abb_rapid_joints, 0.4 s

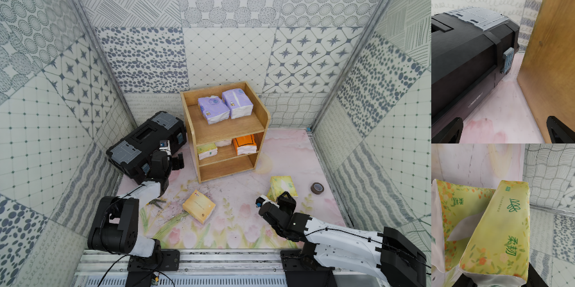R joints 54 58 19 -25 62 -32, 222 -248 109, 83 -35 -43, 42 -11 90, 41. L joints -6 84 38 22 -5 -6, 427 274 153, 90 -2 -43, 1 -100 8, 91. Camera -118 57 900, 64 0 -77, 0 -100 0
T_ROB_R: MoveAbsJ [54.5,58.1,18.9,-25.2,62.0,-31.6], vmax, fine, tool0;
T_ROB_R: g_MoveTo 40.6;
T_ROB_L: MoveAbsJ [-6.2,83.9,37.8,22.1,-4.5,-6.3], vmax, fine, tool0;
T_ROB_L: g_MoveTo 90.8;

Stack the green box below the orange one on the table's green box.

T_ROB_R: MoveAbsJ [54.4,64.4,15.2,-15.7,66.2,-27.5], vmax, fine, tool0;
T_ROB_R: g_MoveTo 22.3;
